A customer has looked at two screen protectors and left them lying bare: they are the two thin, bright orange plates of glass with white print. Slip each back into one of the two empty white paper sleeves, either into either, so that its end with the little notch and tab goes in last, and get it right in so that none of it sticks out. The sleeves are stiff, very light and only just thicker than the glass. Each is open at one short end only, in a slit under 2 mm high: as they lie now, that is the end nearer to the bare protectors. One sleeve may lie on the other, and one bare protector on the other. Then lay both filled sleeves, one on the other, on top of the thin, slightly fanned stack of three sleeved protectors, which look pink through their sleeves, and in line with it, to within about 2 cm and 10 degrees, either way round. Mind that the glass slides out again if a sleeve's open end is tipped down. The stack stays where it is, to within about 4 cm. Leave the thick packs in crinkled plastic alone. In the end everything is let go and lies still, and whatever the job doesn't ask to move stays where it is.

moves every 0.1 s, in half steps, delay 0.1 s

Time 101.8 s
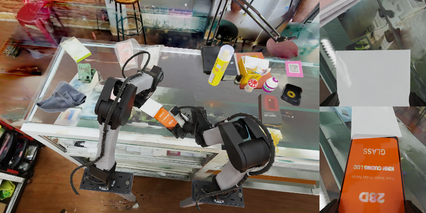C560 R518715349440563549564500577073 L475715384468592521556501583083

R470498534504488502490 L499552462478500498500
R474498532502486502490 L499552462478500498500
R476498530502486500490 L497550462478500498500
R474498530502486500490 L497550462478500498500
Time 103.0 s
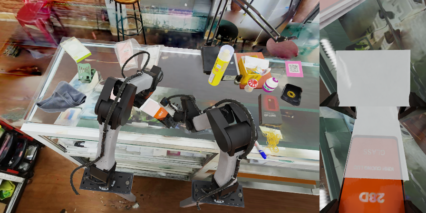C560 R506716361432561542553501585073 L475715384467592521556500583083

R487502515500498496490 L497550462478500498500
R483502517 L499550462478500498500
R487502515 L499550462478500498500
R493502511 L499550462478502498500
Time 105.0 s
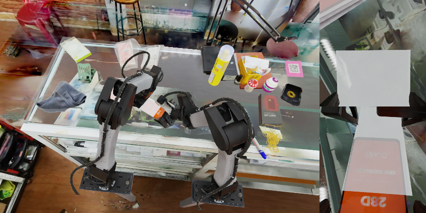C560 R503715363432561540551501586092 L475715384467592521556500583083

R504496506 L497550462478500498500
R504496506 L499550462478502498500
R504496506 L499552462478502498500
R504496506 L499550462478502498500
R504496506 L499550462478500498500
R504496506 L499550462478500498500
R504496506 L497550462478500498500
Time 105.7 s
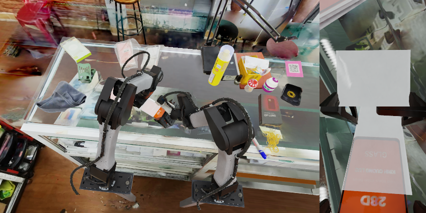C560 R503715363432562540551501586092 L475715384467592521556500583083

R502496506 L497550462478500498500
R502498504 L497550462478500498500
L499550462478502498500
L499550462478502498500
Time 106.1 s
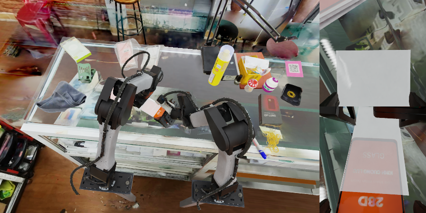C560 R503715363432562541551500586092 L475715384467592521556500583083

L499550462478500498500
R516490493 L499550462478500498500
R529480486 L499550462478500498500
R548468472 L498542468482500497500
R567470459 L498534474486500499500
R561486454492498501500 L498530476486500499500
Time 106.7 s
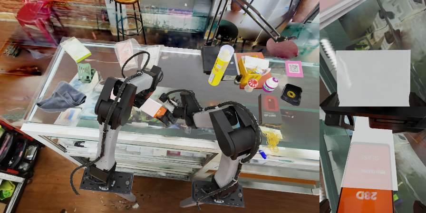C560 R507709363433560544552496585092 L475715384467592521556500583083

R561492450488496501500 L499510486492500499500
R562496443486496499500 L498490496496502498500
R550502448486496501500 L500486496
R551502456484508497500 L496460498494506494500
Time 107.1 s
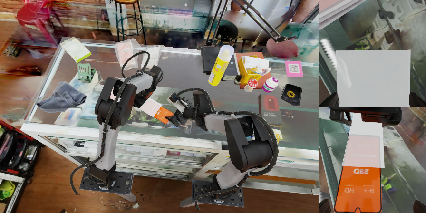C560 R517704360434560545554496584092 L475715384467592521556500583083

R551508460478518496500 L494432500491508491500
R560508464473532490500 L487420511489520485500
R568508471471542488500 L478412524488528479500
R575512477467548486500 L468422528486538477500
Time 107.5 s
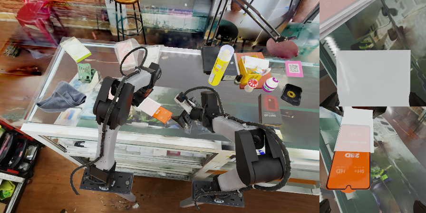C560 R526698357440564549561496579092 L473711384470594516559504581083

R579518476465552486500 L468434528482544475500
R579518478463554485500 L470446524478550475500
R579508484467556486500 L474450524478554474500
R574500491471552486500 L474464522474556476500
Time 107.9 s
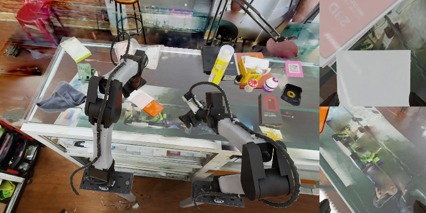C560 R536697355457574553577499563092 L466702389483598512571504570083

R572500491475550488500 L471480518468556478500
R553508490479538491500 L471490512467556480500
R537512489484526495500 L469488508467556480500
R521512490488516497500 L466486504471556484500
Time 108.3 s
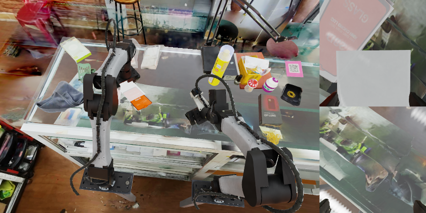C560 R544696355473580553588499547092 L460699395494600503585504552083

R514508495492512499500 L462484507477556488500
R510506499494510500500 L460488505485558493500
R506504500496508502500 L456492507492560499500
R504502502496506502500 L457496509500558500500
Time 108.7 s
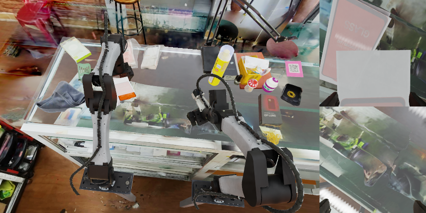C560 R546696354476582551590499544092 L455697398497600496595504532083

R504502502496506502500 L455498519508558501500
R504502502 L458506523522550502500
R504504502 L460508529536542503500
R504504500 L467494538552536502500
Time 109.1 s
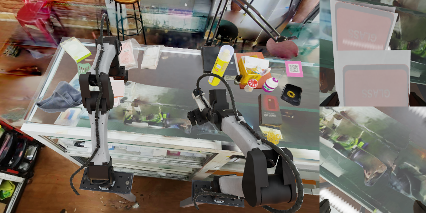C560 R546696354476582551590499543092 L449701397496600493600505507083

R504504502 L471472564570532501500
R504504502 L475472576574528501500
R504504502 L480476578568522501500
R504504502 L487478573556518500500
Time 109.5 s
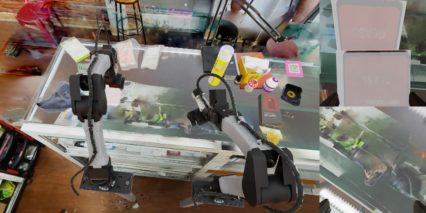C560 R546696354476583551590499543092 L444706393495599510600505493083

R504504502 L493478569546514499500
R504504502 L496472560540510497500
R504504502 L498470550536508497500
R502506500 L499470542532506498500
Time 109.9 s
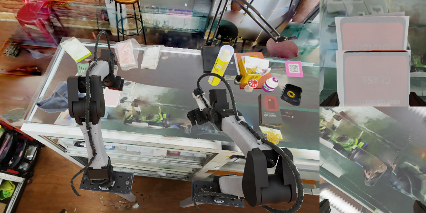C560 R546696354476582551591500542092 L443710397495597523599507489083

R502506500 L499468540528504496500
R500506498 L499468538526504496500
R500506498 L498470534524504496500
R500506498 L498468532520504497500
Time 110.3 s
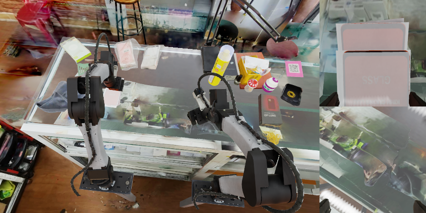C560 R546696354477582551591500541092 L443711398495596527599508489083

R500506498 L498468530518504497500
R500506498 L498466528518504497500
R500506500 L498468528518504497500
R500506500 L498468528518504497500
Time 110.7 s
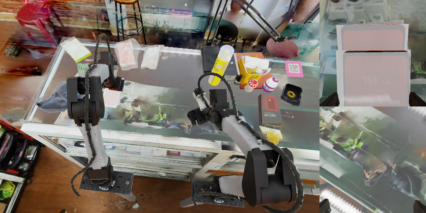C560 R546696354477583551591500541092 L443711398496596529599508489083

R500506500 L500466528516504497500
L500466526516504497500
L500466526516504497500
L500466526516504497500
L500466526516504497500
L500466526516504497500
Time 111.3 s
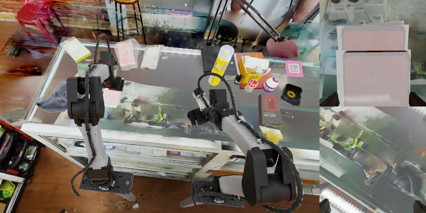C560 R546697354477583551591501541092 L443711398496595529599508489083

L498468526516504499500
L500472522514502499500
L499482514508502499500
L501492508
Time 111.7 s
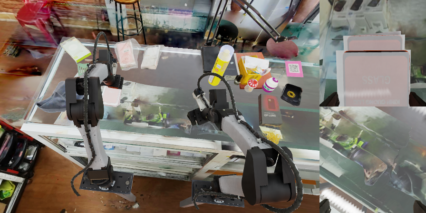C560 R546697354477583551591501541092 L443708401497594535599508488083

L500494506
L500494506
L500494506
L500494506
L500494506
L500494506
L500494506
L498494506
L498496504
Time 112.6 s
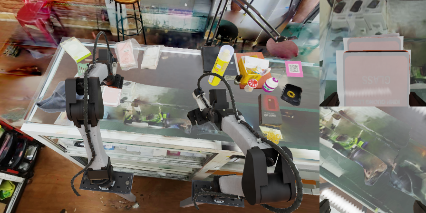C560 R546697354477583550591501541092 L443708401497594535599507487083

hold
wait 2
L499508508502498496500
L499516516503498490500
L500528522505498488500
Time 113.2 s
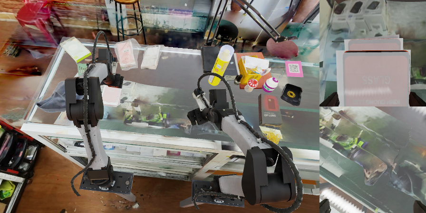C560 R546697354477583551591501541092 L443707402498593536599507487083

L502542524505498486500
L505552516501498490500
L507556508497498492500
L506548502496498494500
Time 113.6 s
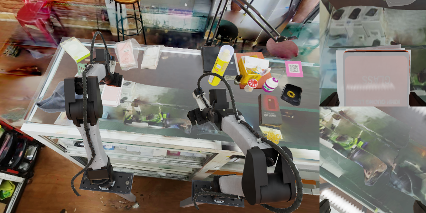C560 R546697354477583551591501541092 L442708405503592540599503488083

L504542496494498496500
L504540494494498496514
L503538492494498496511
L503538492492496497508
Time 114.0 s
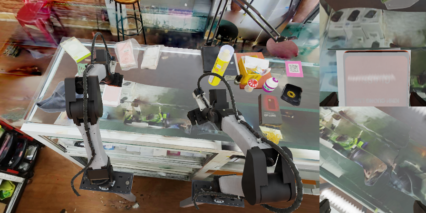C560 R546697354477583551591501541092 L442709406503591541599502488089

L503540490492496497500
L501540488492496499500
L501540488492496499500
L501530488492496499500
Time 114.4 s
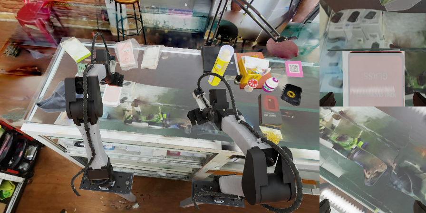C560 R546697354477583551591501541092 L443709407504591542599502488092

L501520488490496497500
L501490486490496497500
L501460484490496499500
L501426480492496499500
L500400472494498498500
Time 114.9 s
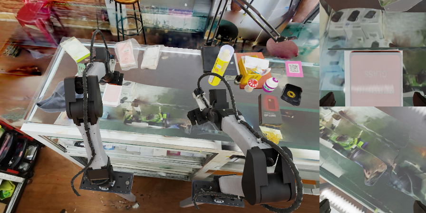C560 R546697354477583551591501541092 L443707406504592540599501488092

L500412472496496498500
L500438472494496498500
L502482474490498497500
L502510476488498497500
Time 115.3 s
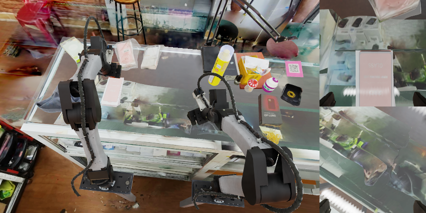C560 R546697354477583551591501541092 L442690406503590543599502488092

L501516482490498497500
L501514488492498499500
L501512490494498498500
L501512492494498498500
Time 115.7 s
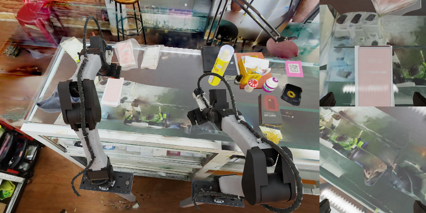C560 R546697354477583551591501541092 L442690404504592540599501488092

L501510492
L502510494
L502510494
L502510494
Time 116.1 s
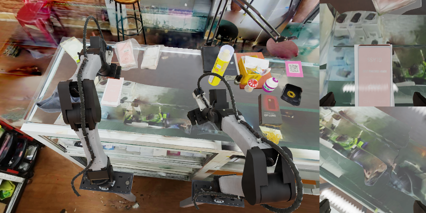C560 R546697354477583551591501541092 L442690403504592540599501488092

L502510496
L502510496
L502510496
L502510496
L502510496
L502510496
L502508496
L502508498
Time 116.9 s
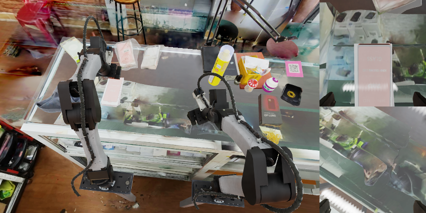C560 R546697354477583551591501541092 L442690403504592539599501488092

L502508498
L502508500
L502508500
L502508500
L502508500
L502508500
L502508500
L500508498
L500508498
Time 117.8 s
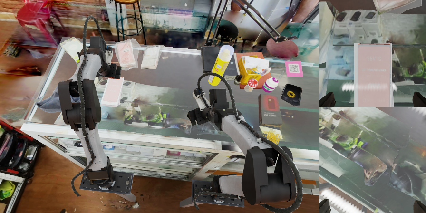C560 R546697354477583551591501541092 L442690403504592539599500489093

L502508498
L502508500
L500508498
L500508498
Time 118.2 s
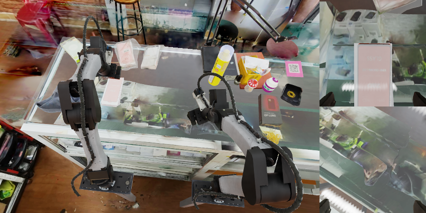C560 R546697354477583551591501541092 L442690403504592539599500489093

L502508498
L502508498
L500508498
L500508498
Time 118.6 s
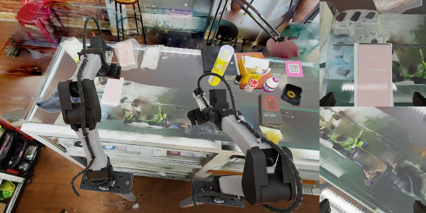C560 R546697354477583551591501541092 L442690403504592539599500489093

done
